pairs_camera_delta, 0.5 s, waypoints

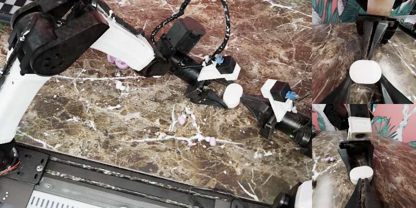R 212 -10 737, -76 -46 47, 62 -73 29, 5. L 171 -24 767, 83 50 24, -39 84 -38, 58. Camera 700, 0 -42 -91

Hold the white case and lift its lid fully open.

R: position x=-8 y=-12 z=-17 rotation rx=+8.1 ry=+2.7 rz=-3.8 | L: position x=+1 y=+5 z=+0 rotation rx=-0.3 ry=-0.8 rz=+0.0 grip=-4
